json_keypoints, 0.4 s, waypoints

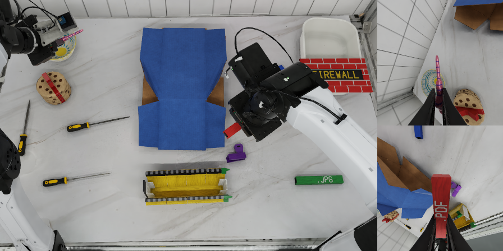R 299 -119 167, 19 14 -97, -78 -58 -23, 19. L 536 341 163, 59 -30 -75, -79 -40 -46, 14. Camera -7 6 846, 40 0 -91, -1 -100 0
{"right": {"points": [276.7, -135.1, 283.4, 314.5, -107.5, 171.2, 283.9, -130.2, 162.2]}, "left": {"points": [464.9, 376.5, 253.3, 522.5, 334.2, 155.4, 549.1, 347.6, 171.0]}}

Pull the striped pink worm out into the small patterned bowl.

{"right": {"points": [276.5, -135.0, 283.5, 306.9, -112.9, 169.1, 291.3, -124.5, 164.5]}, "left": {"points": [525.2, 419.5, 208.1, 591.6, 404.2, 108.3, 613.3, 411.5, 125.8]}}
